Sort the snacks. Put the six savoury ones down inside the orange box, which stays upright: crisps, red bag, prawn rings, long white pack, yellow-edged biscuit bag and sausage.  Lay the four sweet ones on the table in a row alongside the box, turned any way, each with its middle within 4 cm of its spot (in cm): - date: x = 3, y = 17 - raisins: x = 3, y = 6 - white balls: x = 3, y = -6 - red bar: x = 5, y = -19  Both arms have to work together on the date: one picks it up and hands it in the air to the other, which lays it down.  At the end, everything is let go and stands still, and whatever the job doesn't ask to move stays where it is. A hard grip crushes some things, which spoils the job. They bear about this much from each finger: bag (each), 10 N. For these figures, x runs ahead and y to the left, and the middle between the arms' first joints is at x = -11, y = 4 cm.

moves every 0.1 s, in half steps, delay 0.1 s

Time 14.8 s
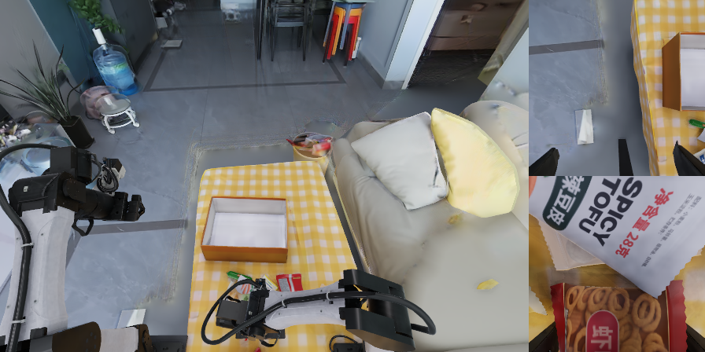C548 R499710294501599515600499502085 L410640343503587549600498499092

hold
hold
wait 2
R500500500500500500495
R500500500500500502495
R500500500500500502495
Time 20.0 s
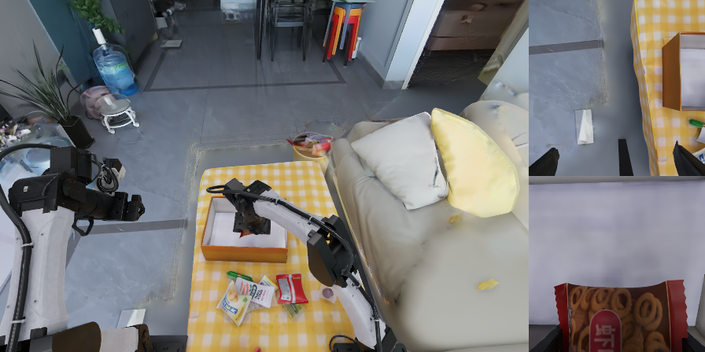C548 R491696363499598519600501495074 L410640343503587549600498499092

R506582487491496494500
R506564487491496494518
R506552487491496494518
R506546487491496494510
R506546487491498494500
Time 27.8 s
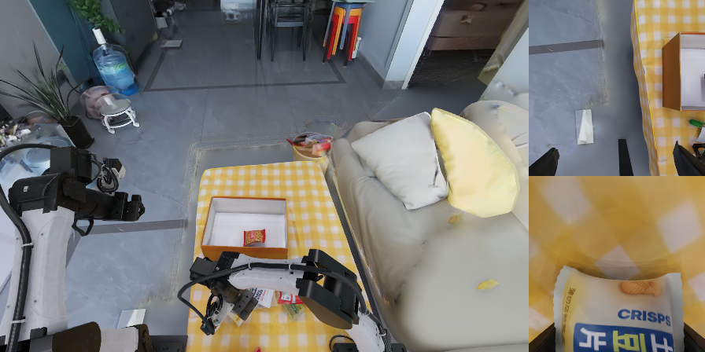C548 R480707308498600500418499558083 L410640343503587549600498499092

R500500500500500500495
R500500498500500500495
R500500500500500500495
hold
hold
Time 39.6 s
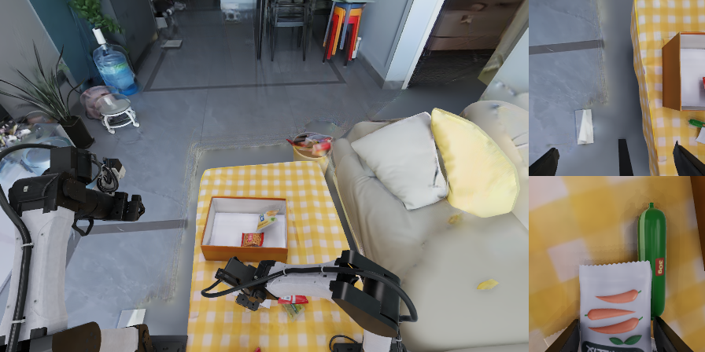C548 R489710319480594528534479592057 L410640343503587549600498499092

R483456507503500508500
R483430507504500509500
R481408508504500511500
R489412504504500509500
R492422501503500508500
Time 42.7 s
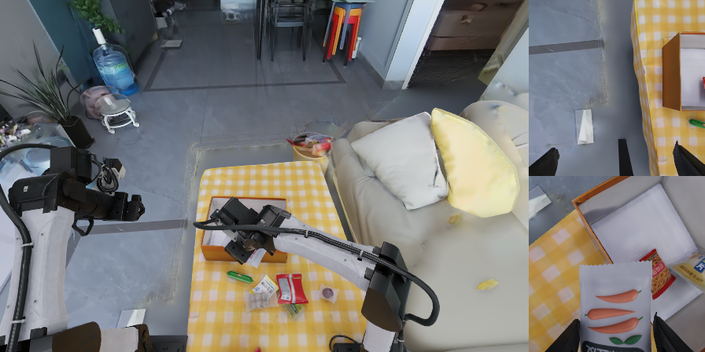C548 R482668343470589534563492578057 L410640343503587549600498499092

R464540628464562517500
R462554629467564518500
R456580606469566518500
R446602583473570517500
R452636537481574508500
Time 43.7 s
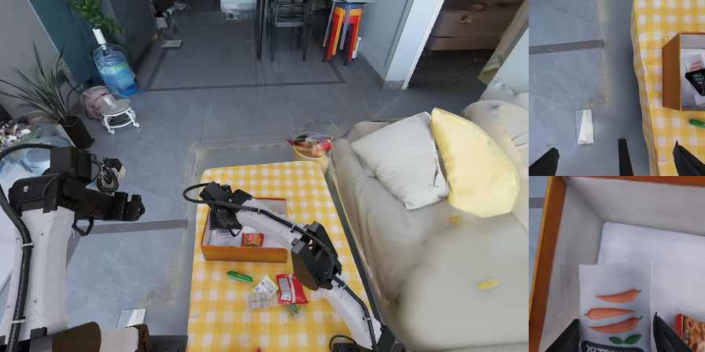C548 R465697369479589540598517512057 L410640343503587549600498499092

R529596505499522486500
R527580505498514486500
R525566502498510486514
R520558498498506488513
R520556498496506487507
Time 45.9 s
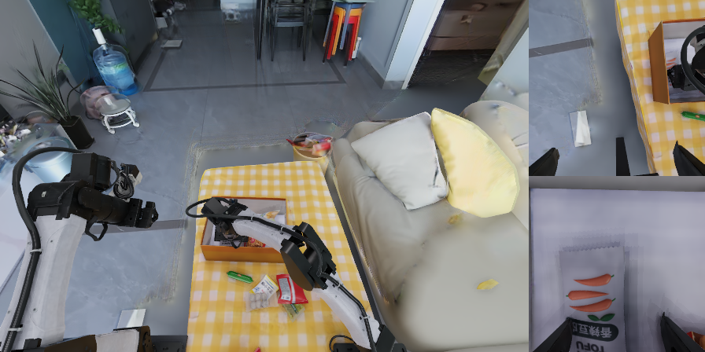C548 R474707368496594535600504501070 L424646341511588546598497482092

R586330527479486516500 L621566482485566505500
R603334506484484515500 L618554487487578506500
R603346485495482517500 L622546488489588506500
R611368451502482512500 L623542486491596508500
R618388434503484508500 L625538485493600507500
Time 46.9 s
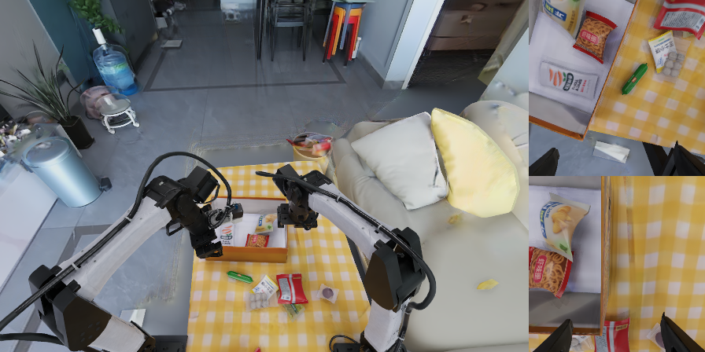C548 R532673356501598522600499501070 L470666335528596503522497403092

R638446442509488503500 L614532479503608508500
R638448440509486503500 L610534480505608507500
R636448441509486503500 L610534480507608507500
R633440447511484502500 L606536481511608506500
R630432454514482501500 L605540483514608508500
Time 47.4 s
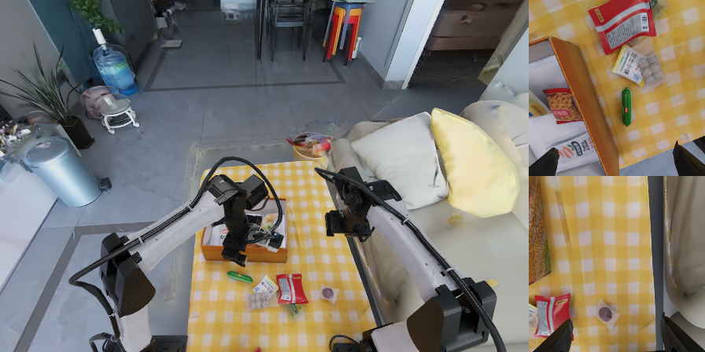C548 R565664344504597524600496497070 L494674332518598489455498411092

R616436459513478502500 L599546484516608507500
R605442463509474503500 L596552489518608507500
R567448480509472504500 L586564491515608505500
R537454493513472504500 L582574493515608505500
R500470502511474506500 L561600491509594506500
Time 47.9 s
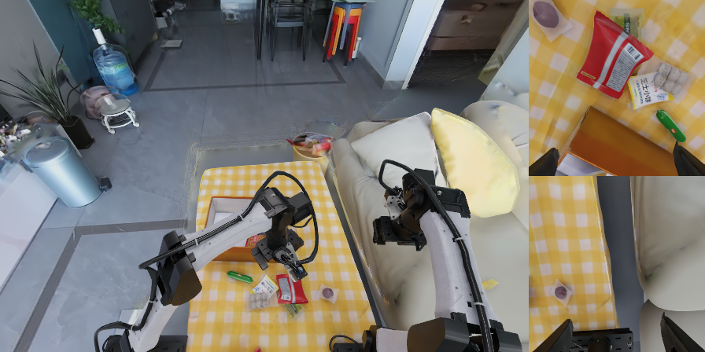C548 R589657336505597522600495500070 L515685331507599489409502458092

R485482505509478506500 L543622488506582509500
R481484508509484506500 L522602496503554506500
R483484507509488506500 L500584498501532508500
R485484507509490506500 L492550499499516506500
R485484507509492506500 L491530497499508506500
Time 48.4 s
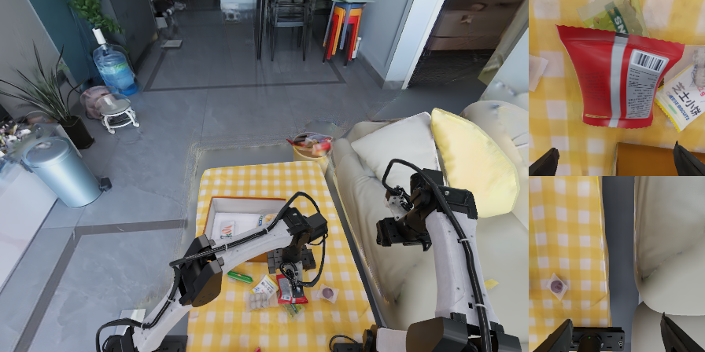C548 R589657336503597523600496506070 L521701331502600491401501490092

R485484507509492506500 L493518497499506504500
R487484506509494506500 L495518497
R489484506509494504500 L495518497
R493484505507496503500 L495518497
R496486503506498501500 L495516497
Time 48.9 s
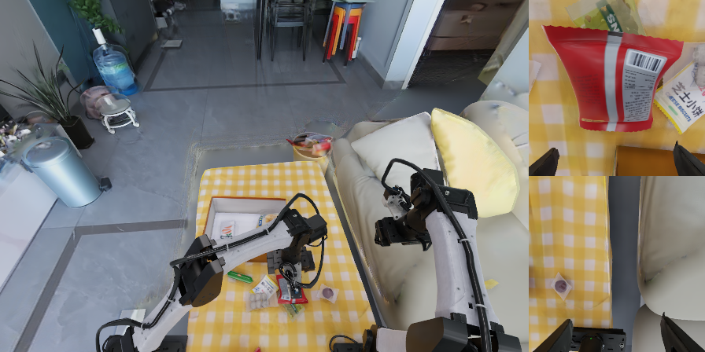C548 R587656336499597525600498509070 L520702331501600491400500492092

R498490500 L498512498
R500496498 L500510498
L500506500
hold
hold
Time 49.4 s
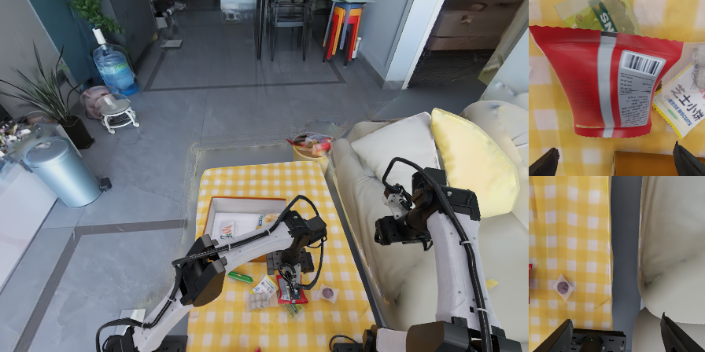C548 R587655336499596527600499510070 L520703331500600490400499492092

hold
L504506497
L505514493500502500500
L505522493
L502526489
L501528492
L499526492
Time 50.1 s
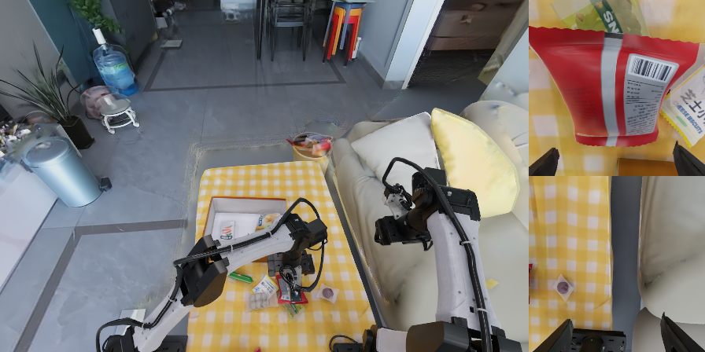C548 R587655336499596527600499510070 L521707330500600491400500493092

L499526494
L499526492
L499526492
L499528492
L499526494
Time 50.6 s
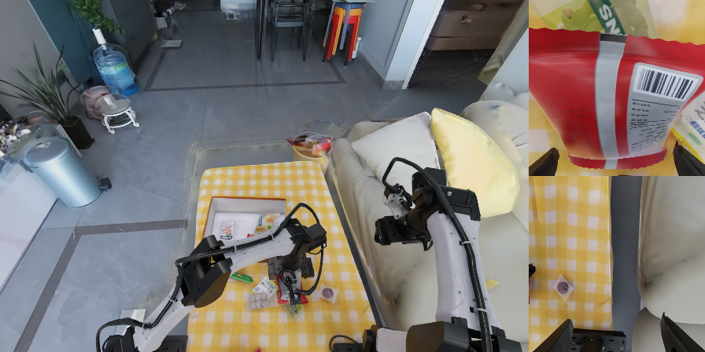C548 R587655336499596527600499510070 L521712330500600491400500494092

L499524494
L499516494
L497508494
L497506494
L499504494
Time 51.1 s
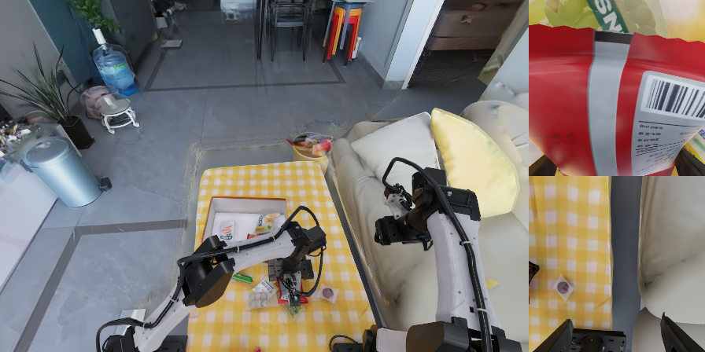C548 R587655336499596527600499510070 L521714330500600491400499494092

L499504494
L499504494
L499504494
hold
hold
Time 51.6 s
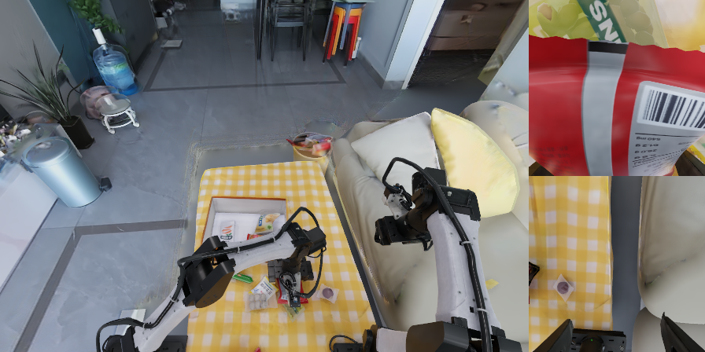C548 R587655336499596527600499510070 L521715329499600490400499494092

hold
hold
hold
L500498502500500500495
L500498500500500500495
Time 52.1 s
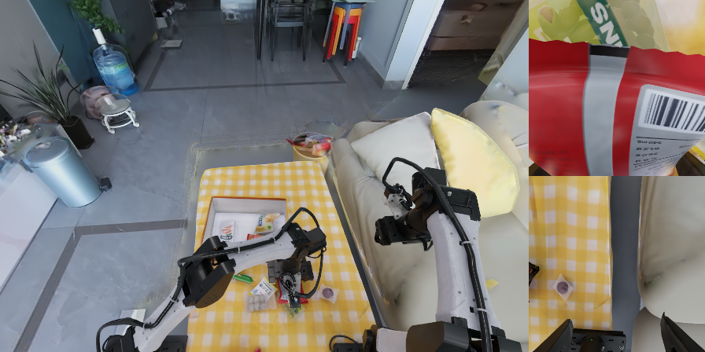C548 R587655336499596527600498509070 L521715329499600490400499494090

L500498502500500500495
L500498500500500500495
L500498502500500500495
L500498500500500500495
L500498502500500500495
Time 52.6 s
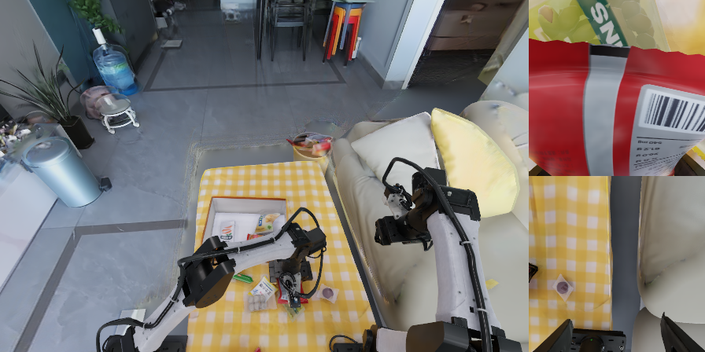C548 R587655336499596527600498509070 L521715329499600490400499494085

L500498502500500500495
L507482505501500496509
L514466508503500493500
L514440508503500493500
L512420508503500493500
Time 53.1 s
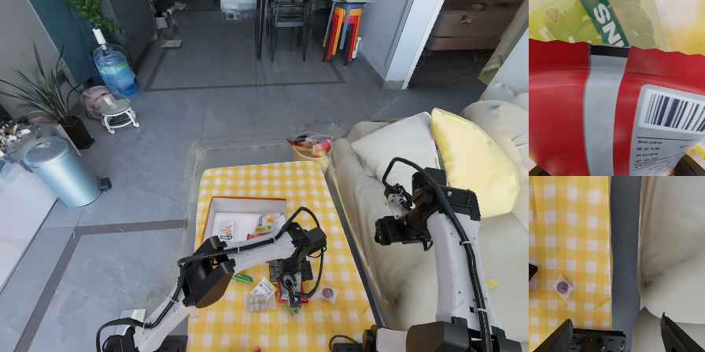C548 R587655336499596527600498509070 L521712329499600490400499494085

L505424503501500496500
L500432500502500498500
L500452502
L507466505
L505476505
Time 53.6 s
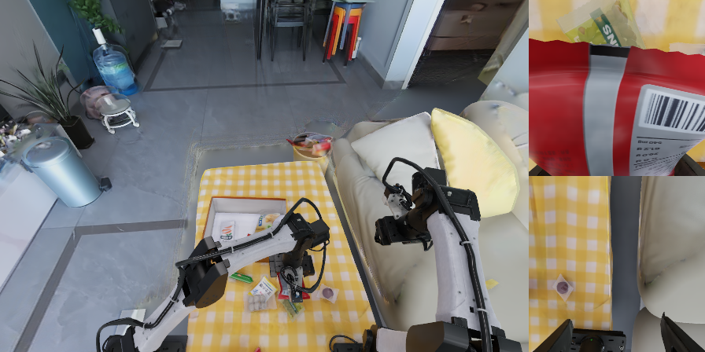C548 R587655336499596527600498509070 L521704329498599490400498494085

L505478503
L503478504
L503478504
L505482503
L502484502
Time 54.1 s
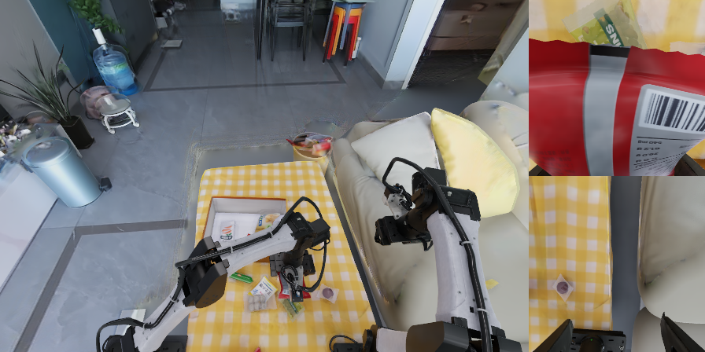C548 R587655336499596527600498509070 L521703329499600490400498494085

L502486502
L500488502
L500488502
L500490502
L500490502
L500490502
L500490502
L500492502
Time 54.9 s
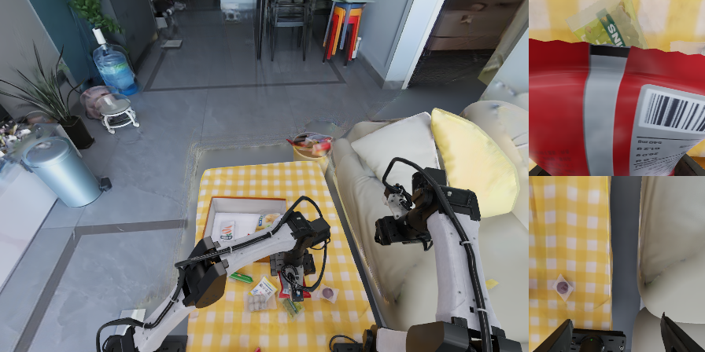C548 R587655336499596527600498509070 L522702329500600491400499494085

L500496500
hold
hold
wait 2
L498470511501494496500
L496436521504486491500
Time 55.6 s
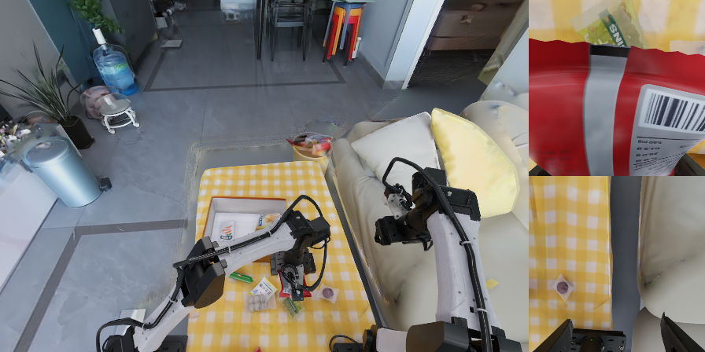C548 R587655336499596527600498509070 L521701329500600491400499494085

L481398540505462485500
L464374561507440481500
L434386587501430482500
L419410600495430483500
L401464603486434492500
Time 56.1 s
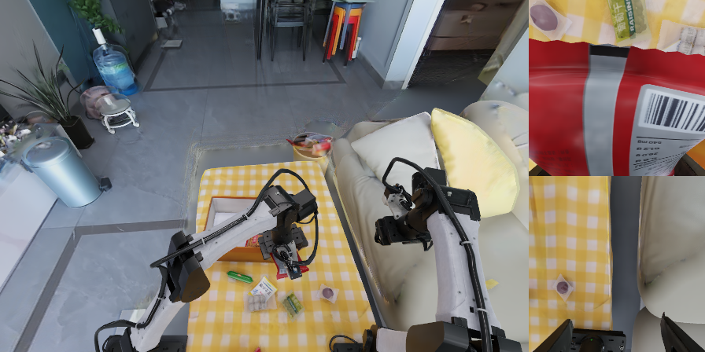C548 R587655336499596526600498509070 L511678342512599497408510462085

L392504601479438498500
L391532593473440499500
L394548588473442497500
L397578570466448502500
L398610553456452506500
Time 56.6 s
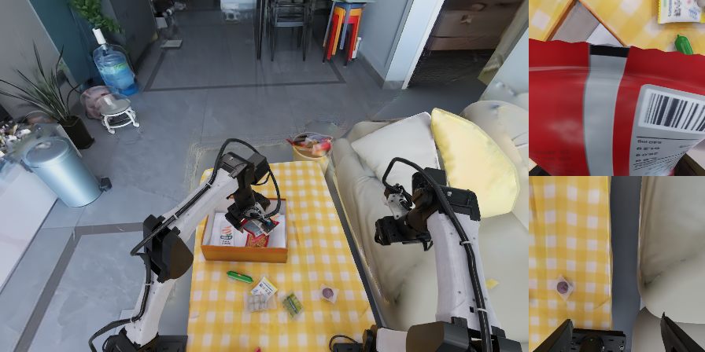C548 R587655336499596526600498509070 L487677362515599496429508430085

L417644515452466513500
L430670482448476518500
L464652470460488513500
L493626471473496507500
L504594479482498501500
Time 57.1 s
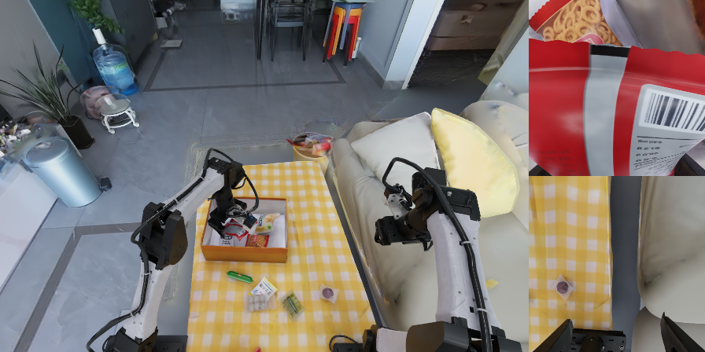C548 R587655336499596526600498509070 L470699365509597478445487418085

L505578481484498501500
L505560485486498501514
L508548486486498501507
L507546484486498501505
L508546486486500499500
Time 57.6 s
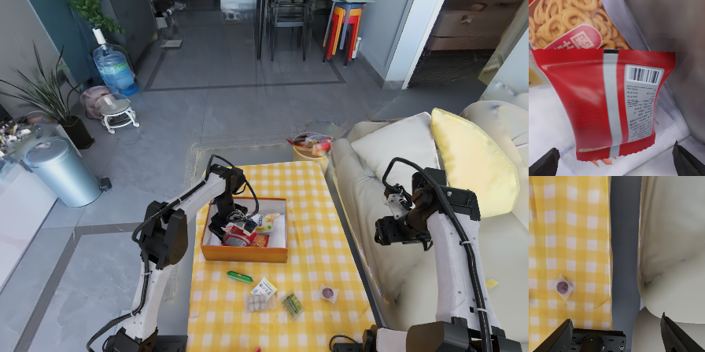C548 R587655336499596526600498509070 L470702365509597478445486418091

L507546484486500501500
L505546485486500501500
L505546485486498501500
L505546485486498501500
L506540487488500500500
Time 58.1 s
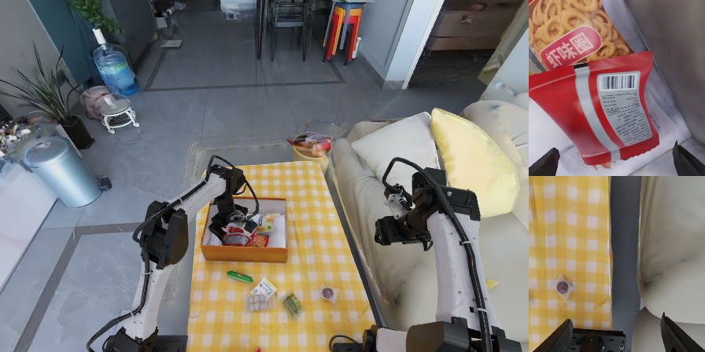C548 R587655336499596526600498509070 L471705365510596475445485418091

L504526489492500499500
L503512491
L501506496
hold
hold
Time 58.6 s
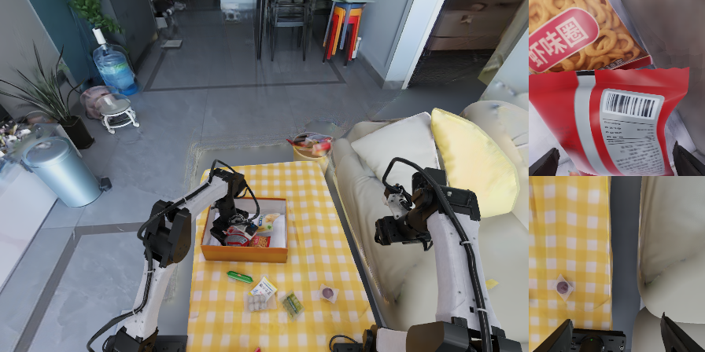C548 R587655336499596526600498509070 L471708363510595472445482418091

hold
hold
hold
R472512493500496500468 L500476510504500499500
R445524486500492500468 L498454521508498499500
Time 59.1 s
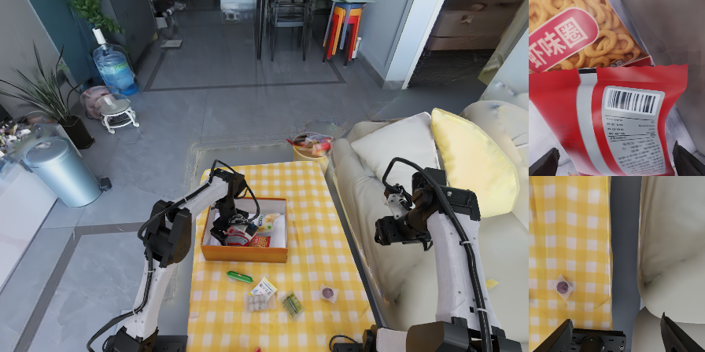C548 R587655336499596526600498510062 L471708363510595472445482418091

R399542480502480502485 L495416527514494498500
R372554478506474501500 L491386530518490499500
R358560477507464503500 L470366516523470506500
R359560475507460505500 L452352503530450511500
R362566476505456503500 L425364465523428514500
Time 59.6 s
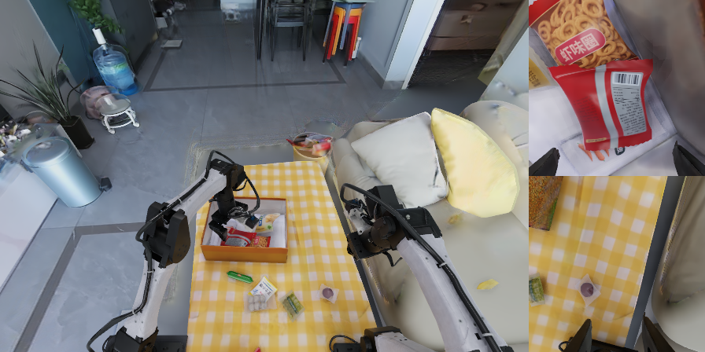C548 R559666332489595531593499538039 L470694364510597477453484413091

R362572476503452504500 L404382430512414512500
R362572476503448504500 L398422407508406509500
R363570474505446505500 L404454397509402504500
R363572472503442506500 L411466388513402502500
R362572470503440506500 L415468389516404501500
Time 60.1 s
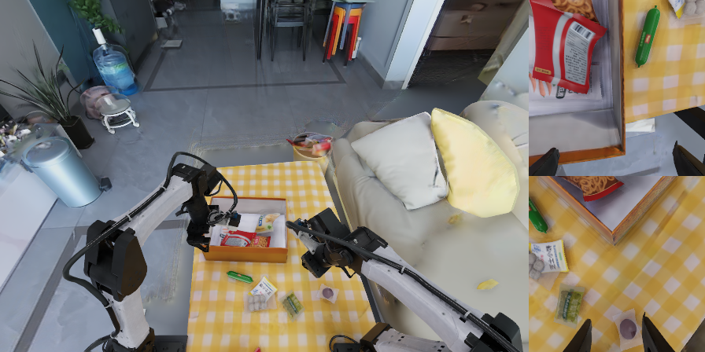C548 R529679329471590531571498571039 L453681342514598487505486401091

R359572473503436508500 L417466391520406500500
R355570471502434510500 L416470393520406500500
R363570474502438510500 L417468403519416503500
R373572474500444510500 L419468413517426503500
R412556483499460508500 L438470438511450504500
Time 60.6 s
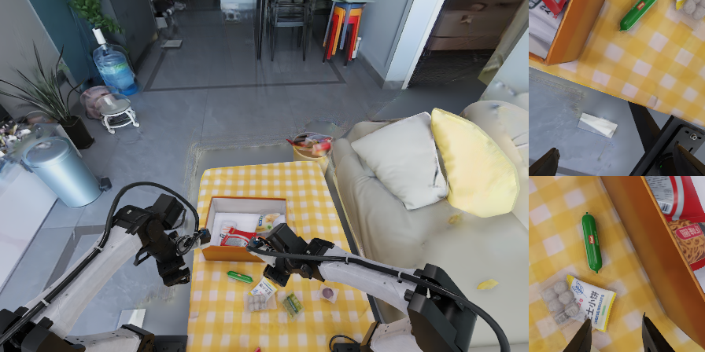C548 R500694328454586523540497592039 L439677318518598506554495416091

R443538490499476506500 L454472462507470505500
R466514494499486504500 L473480487505484505500
R476506492498490502500 L479486496505490505500
R482504489496490503500 L484486501509494504500
R482502491496492503500 L484486501509494504500
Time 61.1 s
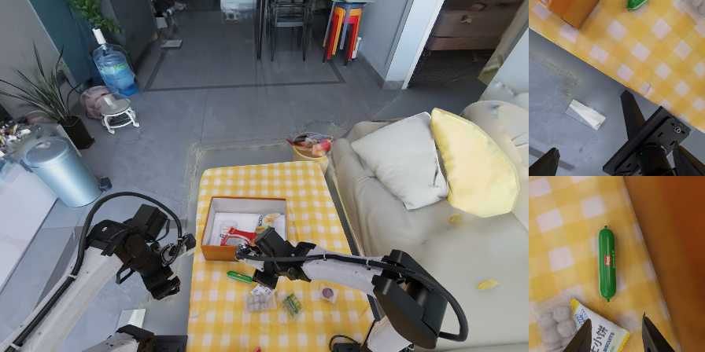C548 R495699328451585519533498594039 L436675313516598507563495422091

R482500491496492503500 L484486501509494504500
R482500493498494502500 L484486501509494504500
R483498495498494502500 L488488500507496503500
R486494499 L492490501
R490494502 L496492503
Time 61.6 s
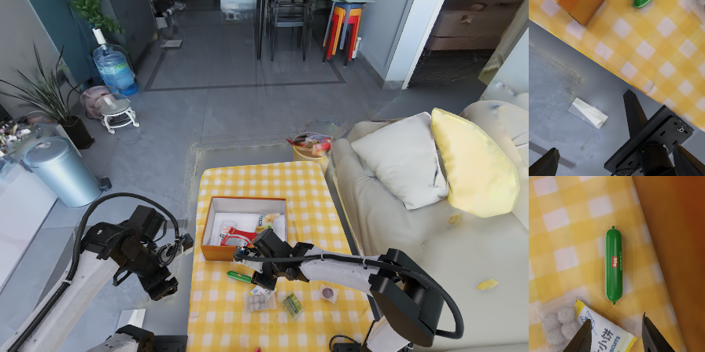C548 R494699327450585516530499595039 L434674312514599509565498424091

R496496501 L499492504
L501492504
L503494504
hold
hold
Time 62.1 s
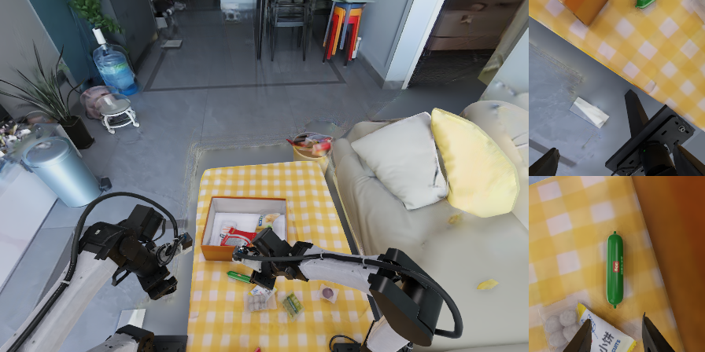C548 R493699327449585516530499596039 L434673313514598511565499424091

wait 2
R489518496
R481534493
R471552497
R472562505
R480556512499506496500
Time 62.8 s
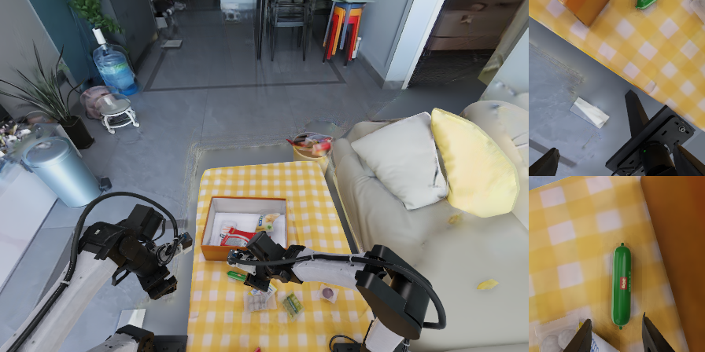C548 R487705327448584515526499596039 L434673313514598511565499424091

R485542517500508498500
R491528518502510498500
R495524515502510498500
R502516512502508498495
R504508509502508498495
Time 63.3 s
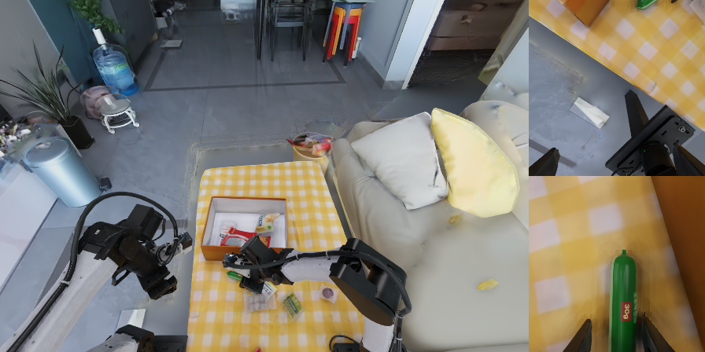C548 R484712328448584515527500596036 L434673313514598511565499424091

R506504509502508498495
R506504509502508498495
R506504509502508498495
R505504507502506498495
R505504505502506498495
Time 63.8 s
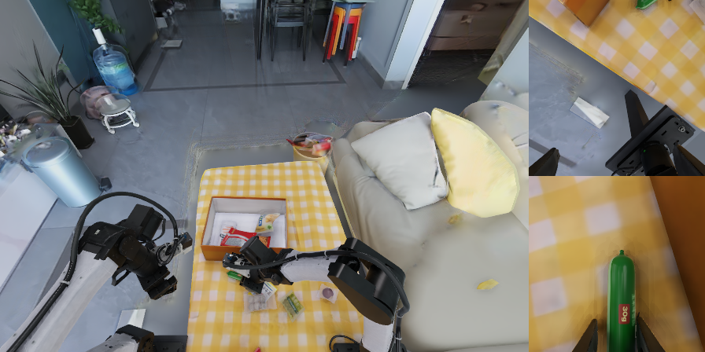C548 R484712329448584516529499596027 L434673313514598511565499424091

R505504503500504498495
R504504501500502498495
R504502501500502498495
R504502499500500498495
R504502499500500500495
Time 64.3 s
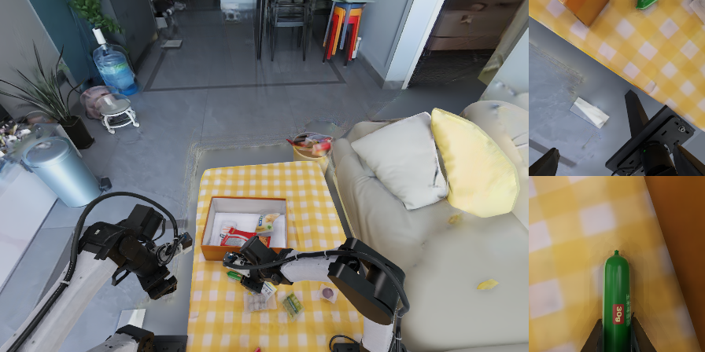C548 R484712329449584517530499595019 L434673313514598511565499424091

R502502500500500500495
R504504497500500498495
R504504497500500500495
R502502500500500500495
R504502497500500500495
